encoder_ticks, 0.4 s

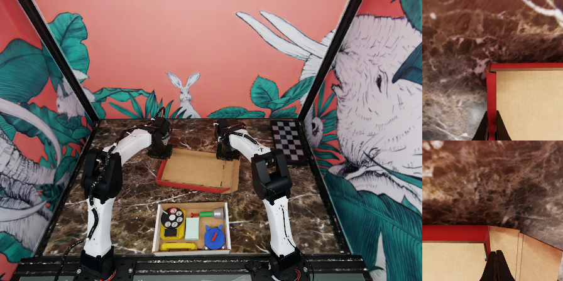R joints 23 126 103 -55 7 31, 447 -144 45, 23 -4 -97, -16 -99 1, 0. L joints -19 127 103 -52 -2 -9, 461 153 39, 24 -5 -97, -16 -99 1, 9. Camera -126 -58 870, 64 -1 -77, -1 -100 0
2307,3482,3221,1425,2131,2403,0,1833,3493,3219,1462,2023,1940,9

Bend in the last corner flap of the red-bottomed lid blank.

2348,3352,3126,1348,2113,2453,0,1836,3496,3212,1471,2018,1940,0
